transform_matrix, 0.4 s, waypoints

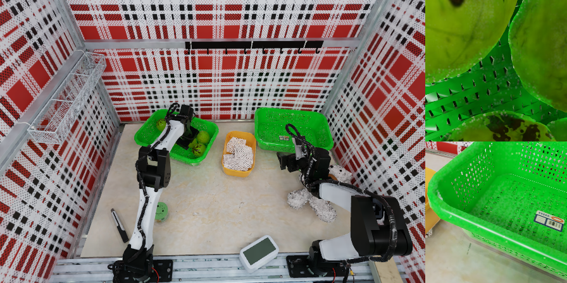R 410 -278 144, 91 20 -37, 24 -97 6, 93. L 560 163 51, 37 -11 -92, 75 -56 36, 63. Camera -157 71 883, 65 -2 -76, -3 -100 0
right matrix: 0.343 0.240 0.908 0.410 0.142 -0.969 0.202 -0.278 0.929 0.060 -0.366 0.144; gripper: 0.093
left matrix: 0.551 0.748 0.370 0.560 0.825 -0.556 -0.105 0.163 0.127 0.363 -0.923 0.051; gripper: 0.063

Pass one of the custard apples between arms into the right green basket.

right matrix: 0.258 0.735 0.627 0.427 0.185 -0.675 0.714 -0.213 0.948 -0.069 -0.310 0.208
left matrix: 0.812 0.405 0.421 0.534 0.584 -0.543 -0.604 0.085 -0.016 0.736 -0.677 0.180; gripper: 0.023
